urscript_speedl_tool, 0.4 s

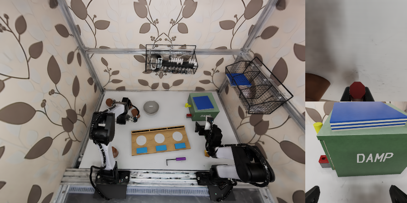R 360 807 453, 3 33 94, 100 1 -3, 93. L -255 862 502, -31 94 12, -2 11 -99, 15. Camera 898, -1 77 63, 100 1 0

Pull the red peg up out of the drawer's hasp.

speedl(in_tool([0.000, 0.000, 0.000, 0.00, 0.00, 0.00]), a=5) # right
rq_move(0) # right
speedl(in_tool([0.003, 0.001, 0.003, 0.00, -0.01, 0.00]), a=5) # left
rq_move(226) # left
